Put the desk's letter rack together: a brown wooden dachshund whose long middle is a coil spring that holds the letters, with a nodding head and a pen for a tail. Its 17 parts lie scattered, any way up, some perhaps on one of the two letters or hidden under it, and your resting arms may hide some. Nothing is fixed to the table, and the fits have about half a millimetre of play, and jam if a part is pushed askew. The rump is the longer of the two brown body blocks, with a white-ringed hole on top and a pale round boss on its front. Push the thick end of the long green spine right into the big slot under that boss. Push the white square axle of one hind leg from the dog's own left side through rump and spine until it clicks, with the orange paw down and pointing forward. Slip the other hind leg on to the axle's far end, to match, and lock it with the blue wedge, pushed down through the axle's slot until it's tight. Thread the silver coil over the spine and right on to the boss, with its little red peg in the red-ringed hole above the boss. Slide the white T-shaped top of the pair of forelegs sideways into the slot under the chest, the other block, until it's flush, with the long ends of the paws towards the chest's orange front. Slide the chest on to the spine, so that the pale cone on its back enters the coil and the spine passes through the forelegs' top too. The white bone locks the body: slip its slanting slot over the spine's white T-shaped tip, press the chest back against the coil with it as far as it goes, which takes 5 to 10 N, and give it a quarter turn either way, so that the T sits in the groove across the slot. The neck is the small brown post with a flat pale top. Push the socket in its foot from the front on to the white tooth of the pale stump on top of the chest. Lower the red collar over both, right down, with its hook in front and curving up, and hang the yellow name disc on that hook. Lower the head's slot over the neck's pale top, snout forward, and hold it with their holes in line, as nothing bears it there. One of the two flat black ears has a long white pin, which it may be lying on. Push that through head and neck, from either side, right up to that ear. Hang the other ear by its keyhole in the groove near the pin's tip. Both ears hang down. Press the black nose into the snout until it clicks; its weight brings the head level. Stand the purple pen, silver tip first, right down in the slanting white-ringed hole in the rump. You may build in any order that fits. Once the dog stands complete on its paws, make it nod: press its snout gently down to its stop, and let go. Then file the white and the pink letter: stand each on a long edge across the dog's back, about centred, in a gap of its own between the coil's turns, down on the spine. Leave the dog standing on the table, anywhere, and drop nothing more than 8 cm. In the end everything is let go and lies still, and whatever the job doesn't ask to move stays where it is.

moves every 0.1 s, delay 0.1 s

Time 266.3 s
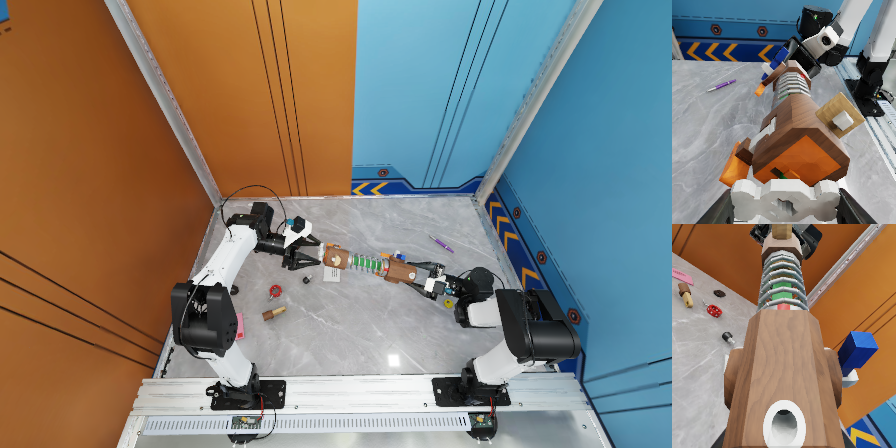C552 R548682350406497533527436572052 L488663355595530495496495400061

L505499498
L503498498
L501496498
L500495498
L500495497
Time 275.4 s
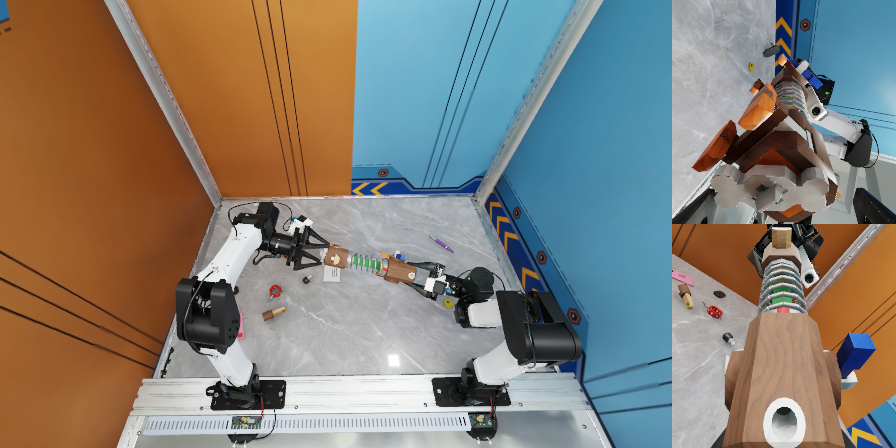C552 R548681350406498533527437573052 L491663354595529492530405504085

L489497501
L483495501499500501500
L475492502
L471492499
L474494499500500501500
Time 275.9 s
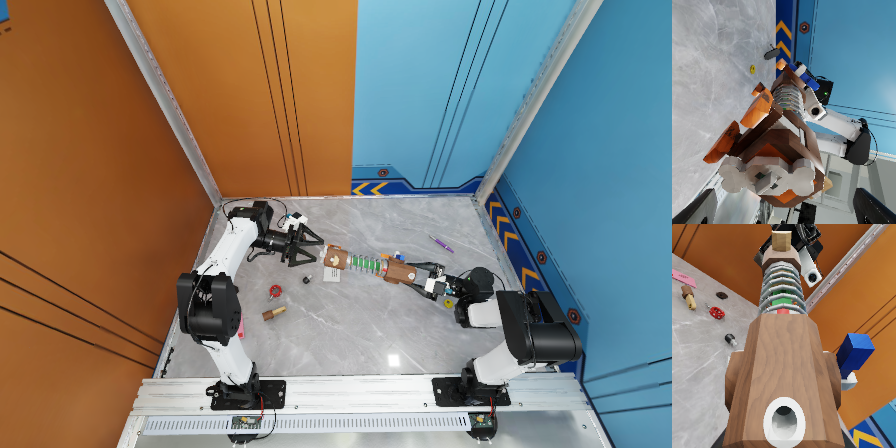C552 R548681349405498532526437573052 L484662357595529493529404502085

L479496499503501501500
L488498496503502502500
L494499495501502502500
L497501494499501502500
L497502495498501503500
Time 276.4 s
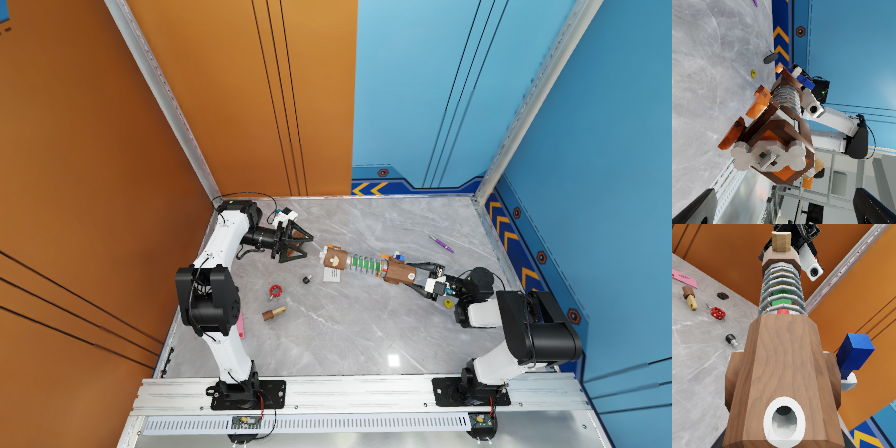C552 R548681349405498532526437573052 L480660358596528494528404497085

L497502495497501503500
L497502496497500503500
L497502496497500502500
L498502496496500502500
L498501496496500501500
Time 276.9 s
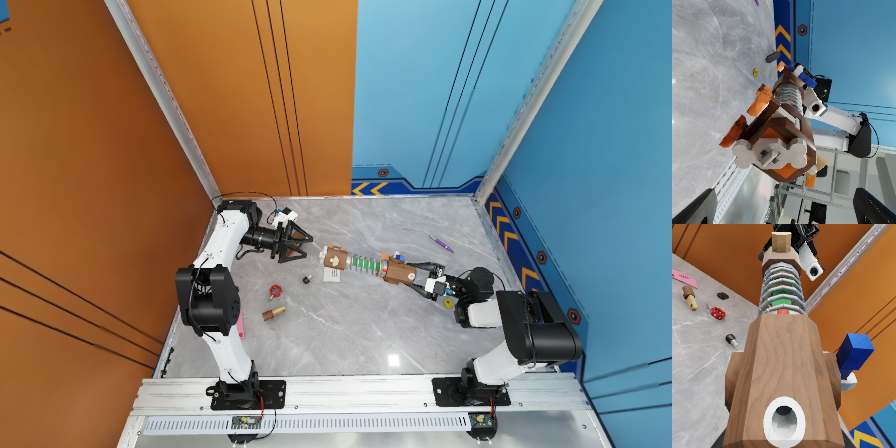C552 R548681349405498532526437573052 L479661358595530494530405496085

L499500496496500501500
L500500496496500500500
L500499496496500500500
L500499496496500500500
L500499496496500500500
L500499496496500500500
L500499496496500500500
L500499496496500500500
R498504502500499499490 L500499496496500500500
R496507503500498497490 L500499496496500500500
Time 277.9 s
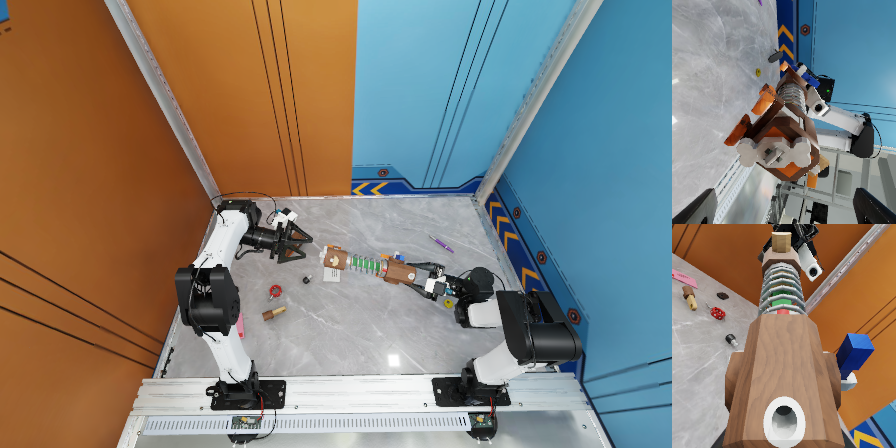C552 R548681349405498532526437573052 L479661358595531493531405496085

R492516507500494494490 L500498496496500500500
R488522510500490492490 L500498496496500500500
R485525509501486491490 L500498496496500500500
R484528504500484490490 L500499495496500500500
R482527493500480492490 L500499495496500500500
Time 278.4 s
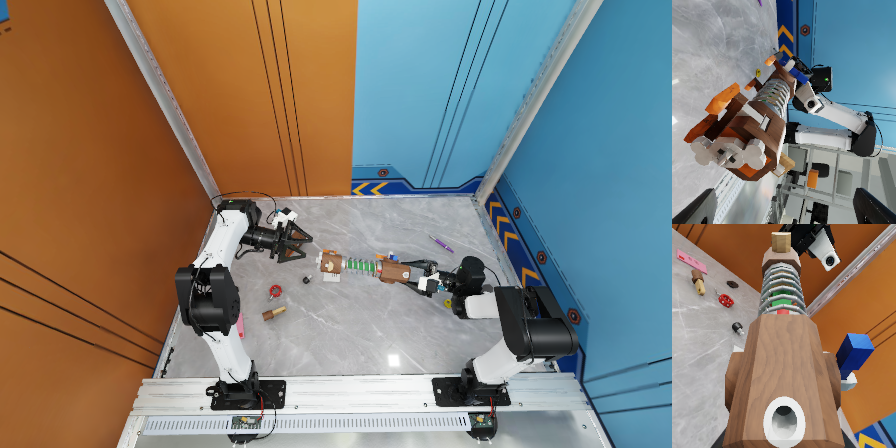C552 R545688354404507526515433572052 L479661358595531494531405496085

R481523485499477494490 L500499495496500500500
R481519476498476498490 L500499495496500500500
R482514469497475501490 L500499495496500500500
R485515467497478504490 L500499495496500500500
R487516468497482506490 L500499495496500500500
